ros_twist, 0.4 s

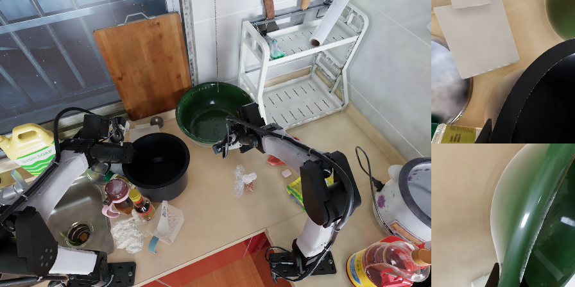R 424 -136 106, 55 29 -78, 70 36 62, 11. L 353 222 137, 44 -31 -84, -18 -95 25, 14. Camera -112 -47 875, 55 -2 -83, -5 -100 -1

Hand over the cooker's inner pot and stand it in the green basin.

right_twist: {linear: {x: 0.000, y: 0.000, z: 0.000}, angular: {x: 0.00, y: 0.00, z: 0.00}}
right_gripper: {position: 0.000}
left_twist: {linear: {x: 0.002, y: -0.002, z: 0.002}, angular: {x: 0.00, y: 0.00, z: 0.00}}
left_gripper: {position: 0.000}
